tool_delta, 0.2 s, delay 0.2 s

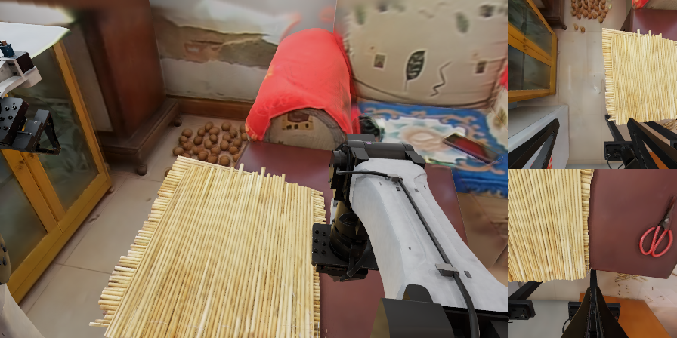R 135 479 322, 1 99 12, 99 0 -13, 8. L -358 320 450, 9 89 46, 98 -1 -19, 95. Camera 631, 0 63 77, 100 0 0

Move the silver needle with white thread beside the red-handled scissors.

R488486550499488502500
